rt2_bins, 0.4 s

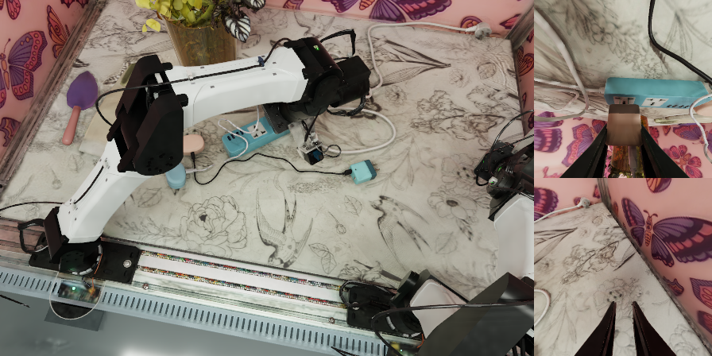R 281 -450 121, 67 -35 -65, -46 -89 0, 24. L 344 -19 82, 42 32 -85, -65 76 -4, 40. Camera -102 -69 700, 43 7 -90, 17 -98 0

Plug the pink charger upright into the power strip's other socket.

0 128 128 128 128 128 128 188 128 125 121 129 131 128 255
